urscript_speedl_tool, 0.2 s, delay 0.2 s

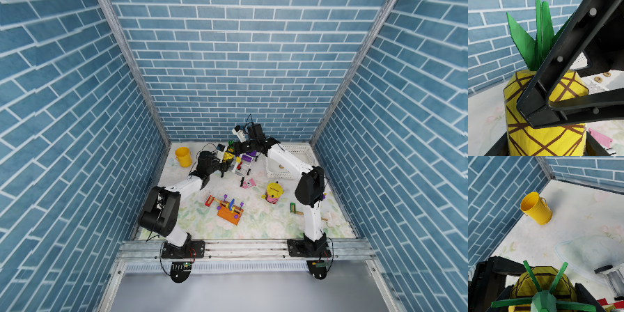R -11 619 581, -80 52 29, 57 52 63, 60. L -29 665 558, 61 28 74, 78 -3 -63, 61. Camera 864, 1 76 65, 100 -1 0

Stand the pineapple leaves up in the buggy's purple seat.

speedl(in_tool([-0.001, 0.001, 0.001, 0.00, 0.00, 0.00]), a=5) # right
rq_move(121) # right
speedl(in_tool([-0.002, 0.002, 0.001, 0.00, 0.00, 0.00]), a=5) # left
rq_move(120) # left
